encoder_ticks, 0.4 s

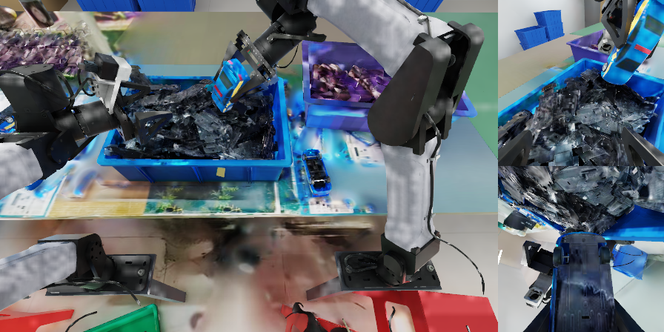R joints 31 124 129 -85 -55 72, 307 33 245, -33 76 -56, -68 -60 -42, 50. L joints 1 59 30 11 51 19, 302 190 211, 62 -76 -21, -78 -62 -8, 91. Camera -84 0 556, 54 -2 -84, -1 -100 1
2398,3457,3519,1085,1425,2868,50,2060,2722,2386,2176,2627,2263,91

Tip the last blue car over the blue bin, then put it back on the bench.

2390,3486,3461,1228,1266,3035,7,2022,2765,2378,2263,2682,2311,92
